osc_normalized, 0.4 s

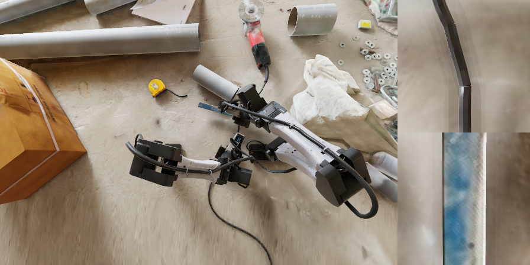R 162 -87 49, 18 40 -90, 95 -29 6, 24. L 25 -80 19, 56 -28 -78, -45 -89 0, 7. Camera -10 -12 849, 12 10 -99, 1 -100 -10

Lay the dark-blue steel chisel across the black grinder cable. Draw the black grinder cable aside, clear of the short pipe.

[-0.002, -0.002, -0.037, 0.002, 0.002, -0.006, 1.00, 0.000, 0.000, 0.000, 0.000, 0.000, 0.000, 1.00]
